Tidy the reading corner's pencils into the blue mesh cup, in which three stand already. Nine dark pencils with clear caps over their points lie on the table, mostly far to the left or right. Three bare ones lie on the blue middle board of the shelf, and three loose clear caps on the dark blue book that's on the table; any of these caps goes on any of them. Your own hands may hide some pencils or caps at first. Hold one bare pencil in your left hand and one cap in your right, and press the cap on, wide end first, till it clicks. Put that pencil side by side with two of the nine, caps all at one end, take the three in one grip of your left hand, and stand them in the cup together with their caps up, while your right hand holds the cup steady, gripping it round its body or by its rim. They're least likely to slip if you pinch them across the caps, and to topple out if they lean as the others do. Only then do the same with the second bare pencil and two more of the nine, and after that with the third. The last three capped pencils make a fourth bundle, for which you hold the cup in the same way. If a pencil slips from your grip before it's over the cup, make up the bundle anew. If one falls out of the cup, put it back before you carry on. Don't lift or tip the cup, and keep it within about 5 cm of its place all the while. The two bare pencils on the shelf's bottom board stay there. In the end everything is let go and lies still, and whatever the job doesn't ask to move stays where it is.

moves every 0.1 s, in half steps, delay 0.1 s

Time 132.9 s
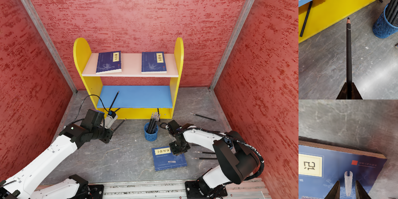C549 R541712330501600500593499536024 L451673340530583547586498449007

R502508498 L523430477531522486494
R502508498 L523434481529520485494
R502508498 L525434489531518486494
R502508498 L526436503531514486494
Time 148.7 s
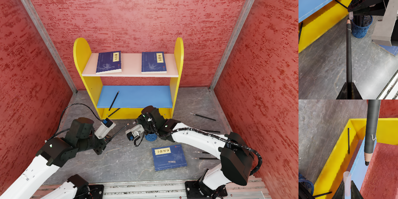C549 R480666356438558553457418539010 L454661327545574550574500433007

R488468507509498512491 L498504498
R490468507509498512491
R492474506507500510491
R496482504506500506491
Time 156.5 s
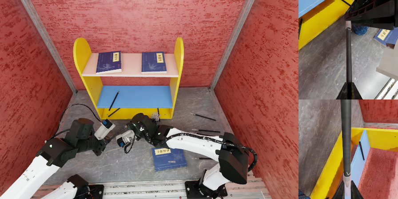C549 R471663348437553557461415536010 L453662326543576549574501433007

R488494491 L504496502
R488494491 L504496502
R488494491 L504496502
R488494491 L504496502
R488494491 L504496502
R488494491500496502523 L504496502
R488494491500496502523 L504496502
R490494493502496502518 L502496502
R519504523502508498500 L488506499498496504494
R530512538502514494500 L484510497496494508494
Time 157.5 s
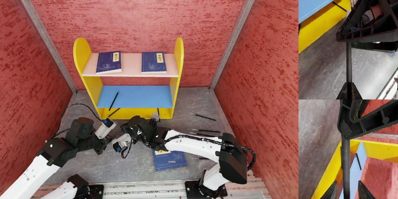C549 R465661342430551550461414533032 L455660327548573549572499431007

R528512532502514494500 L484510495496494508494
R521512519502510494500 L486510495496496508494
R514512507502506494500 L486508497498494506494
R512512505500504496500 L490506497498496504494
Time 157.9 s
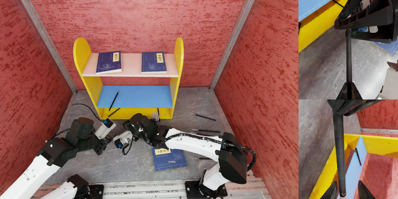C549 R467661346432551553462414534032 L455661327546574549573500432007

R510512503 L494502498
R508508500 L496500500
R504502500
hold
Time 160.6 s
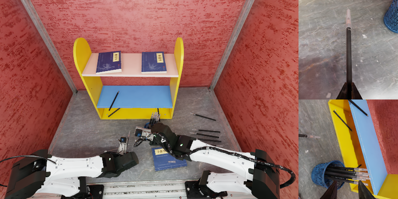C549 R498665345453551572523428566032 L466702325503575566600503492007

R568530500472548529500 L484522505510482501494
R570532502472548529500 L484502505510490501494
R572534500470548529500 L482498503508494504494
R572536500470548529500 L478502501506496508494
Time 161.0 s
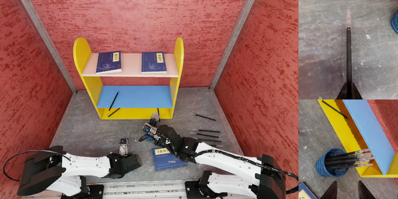C549 R509669346463554576549442565032 L467706326499574567600499503007

R570536498470548529500 L478502501505496510494
R568536496470548529500 L478504499503498510494
R568538494470548529500 L480506497501500510494
R568538494470548529500 L482508495500500508494
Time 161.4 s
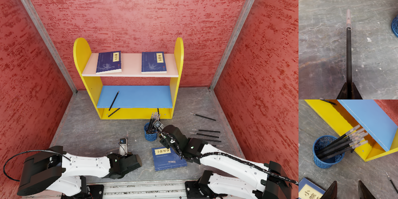C549 R520673346472559576571459557032 L466706327497572569600499505007

R569540492471546527500 L486508495500500506494
R565540491468544528500 L490506495
R563542487468542528500 L496504498
R557542487471544527500
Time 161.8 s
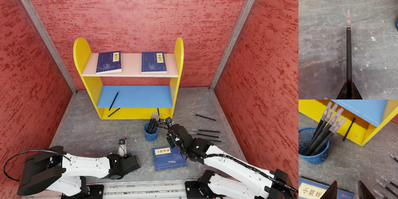C549 R531676347483564575588475541032 L464706326495572570600502505007

R551540485473546523500
R547538484477548521500
R549538486477550519500
R555538489479554517500
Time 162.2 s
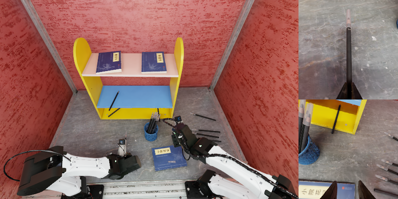C549 R538680346490569572596489524032 L464706326495572570600502505007

R559538489479556513500
R561536489479556513500
R561534489481558511500
R561530491481558511500
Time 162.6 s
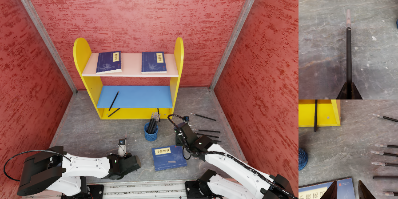C549 R546685346503575566600500496032 L464706326495572570600502505007

R559528491483556511500
R559522491483556513500
R554518493485556513500
R553518491483556515500
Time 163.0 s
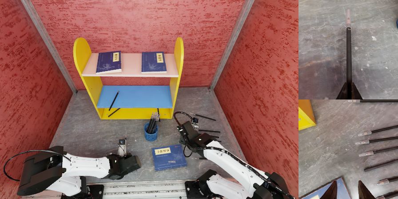C549 R555689345514580559596505471032 L464706326495572570600502505007

R546518492483554515500
R544518492483552517500
R543518490483552517500
R543518488483552517500
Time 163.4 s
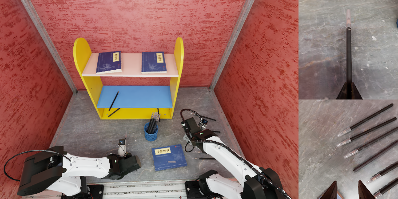C549 R565693345525585547581508442032 L464707326495572570600502505007

R541518488483552517500
R541520488481550519500
R539520488481550519500
R539520488481550519500
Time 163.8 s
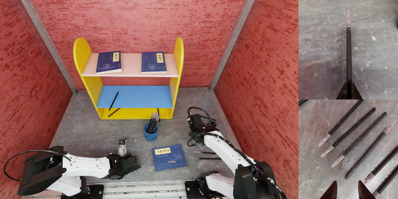C549 R573696345530589534561510421032 L464707326495572570600502505007

R537520488481550519500
R537522486481550519500
R535522486481550519500
R519514485483534515500
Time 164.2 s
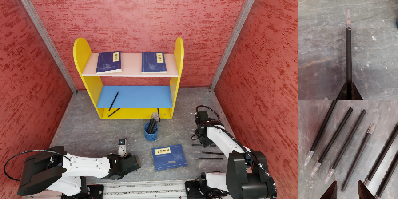C549 R580699345530593522540509409032 L464707326495572570600502505007

R515512487485532513500
R515510485485530513500
R519512485483532513500
R511510485483522511500
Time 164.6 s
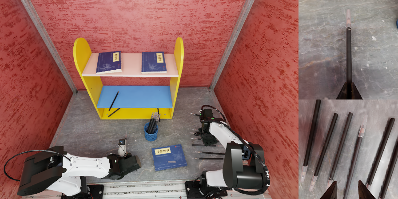C549 R585701345528595514521508403032 L464707326495572570600502505007

R505508484485518511500
R505508484486516509500
R507508482486520509500
R507510482484520509500
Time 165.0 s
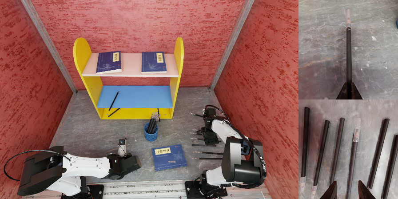C549 R589703345525596508509506401032 L464707326495572570600502505007

R507508482485520511500
R505508484486516509500
R499504484488510509500
R493502484488506507500
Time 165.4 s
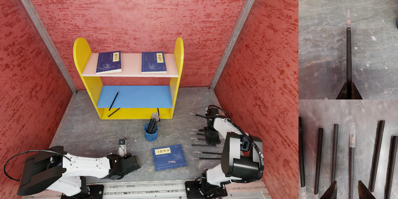C549 R591704345524597504500504400032 L464707326495572570600502505007

R491502484488504505500
R491502484488502505500
R491502484488502505500
R491502484490500505500
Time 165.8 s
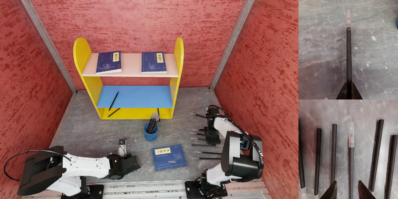C549 R591704344523597503498503400032 L464707326495572570600502505007

R493500488492500504500
R497500490494500502500
R498500496
hold
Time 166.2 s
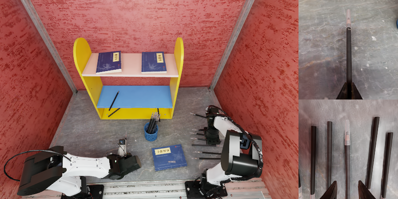C549 R590704343521598499498500400032 L464707326495572570600502505007

hold
hold
hold
R502518502500498500491 L500514500
R502532504500498500491 L500526500
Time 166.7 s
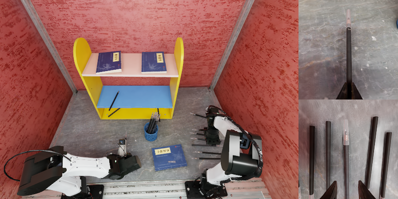C549 R590704343521598498498499400030 L464707326495572570600502505007

R502538502500498500495 L498530500
R500542500 L502526502
R500538498 L508520502
R500534500 L508518502
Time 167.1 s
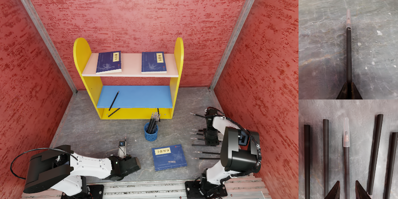C549 R590708343521598497498498400023 L463711326494572569600504505007

R500526500 L506512502
R500524500 L506506502
R500526498 L506500502
R498528494 L504500502
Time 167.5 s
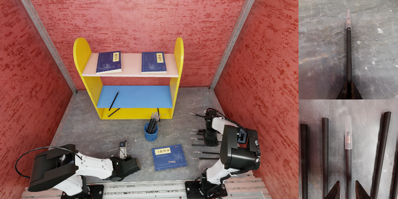C549 R590711344521598498498499400023 L464713326495572569600503505007

R498528494
R498522494
R498516496
R498512494
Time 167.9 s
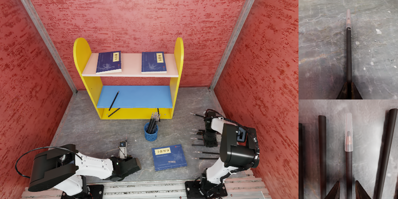C549 R590714344521598498498498400023 L464713326495572570600502505007

R498510492
R498510492
R499510490
R498508492
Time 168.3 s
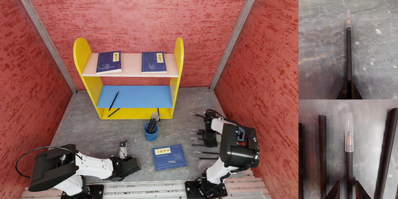C549 R591714344521598498498499400023 L464713326495572570600502505007

R500506494
R498506494
R498506494
R498506494
R500506494
R500506494
R498506494
R498506496
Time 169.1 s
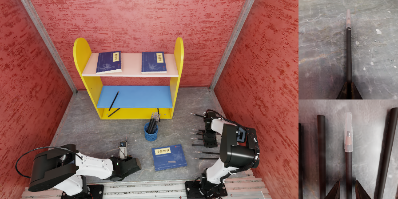C549 R590714343521598499498499400023 L464713326495572570600502505007

R498506494
R498506494
R498506494498496500477 L500500500500500502514
R498506494498496500477 L500500500500500500512
R499506490496498500492 L500500500500500500510
R499506488496498502494
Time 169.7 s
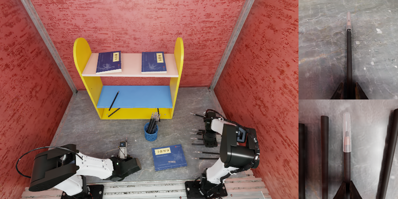C549 R591714344521598500498501400007 L464714326495572570600502505018

R499506488496498502494
R499506488496498502494
R497486490 L500490500
R497466488 L500480500
R487438483496486500494 L500470500
R477414483498476500494 L504460500
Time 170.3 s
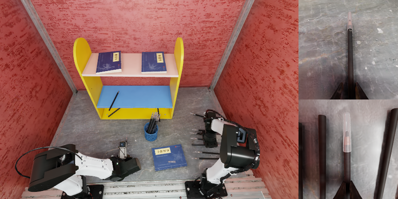C549 R590714343521598499499499400007 L463713326495572569600503505018

R482422495502478500494 L508468502
R463446484502476500494 L504458508494500498500
R446470465498474500494 L493450512488500499500
R436480457498472500494 L493442514486502497500
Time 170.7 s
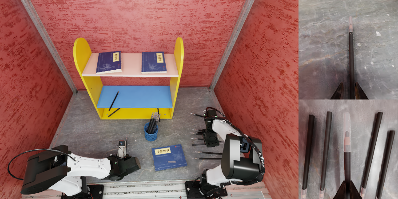C549 R586705341521598502510500400007 L463709326495573568600503505018

R433482448498474500494 L475454525484502499500
R433486448500476500494 L456474530478504503500
R433488448500478500494 L446484533476506503500
R432490450500480500494 L448486535476510501500
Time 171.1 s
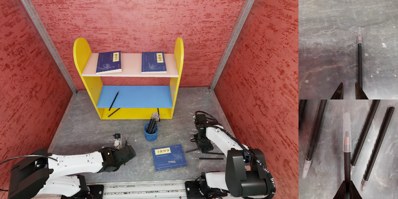C549 R574704333520598505529499404007 L457703331493578562600501509018

R430490452500482500494 L454488534476514499500
R430490454500484500494 L456490534478514499500
R428490456500484500494 L460486538478516497500
R428490458500486500494 L464480542480516495500
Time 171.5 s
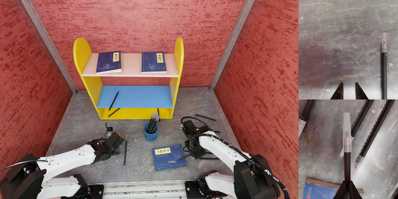C549 R562703326519598509544499410007 L445704336491586551599504511018

R430490462500486500494 L467474548482516493500
R428490468500488500494 L465478548482516493500
R423488474502488500494 L462482546482516493500
R417484482502488500494 L462482546482516493500
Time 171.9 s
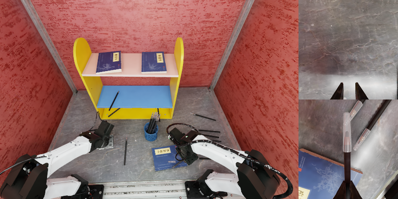C549 R550704320518598510557498418007 L436702343493591541599503511018

R413482487504486502494 L461480548482516493500
R410482491504486502494 L459480550484514493500
R410484491504484504494 L457480548484514495500
R406482491504484504494 L464482540486512495500
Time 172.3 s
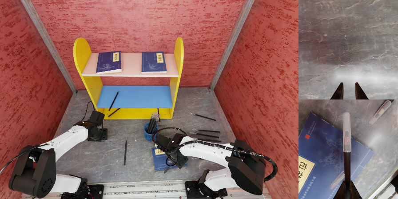C549 R536704316518598512567496426007 L426701349495595530600502510018

R404482493504482506494 L472482535488512495500
R404484493504482506494 L476484531490510495500
R404484491504480506494 L487486521494508496500
R402486491504478504494 L497486516500508496500
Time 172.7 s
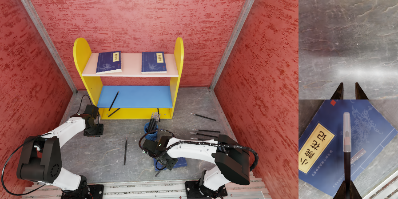C549 R524704314517598514575497434007 L421701354496597523600503507018

R404484491504478504494 L503486510502506496500
R404484491502478504494 L505486512504504496500
R404484491502476504494 L503484512504502496500
R406484491502474504494 L503484514504502496500
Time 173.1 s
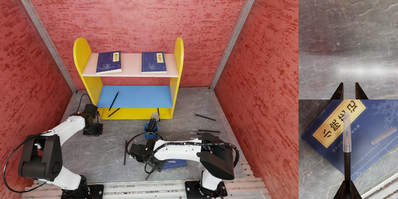C549 R510704312514598516583498444007 L420701354496598521600503505018

R410484495502468502494 L503486514504502496500
R412484503502466500494 L501490510
R423484508502468498494 L500496504
R429484524502466498494
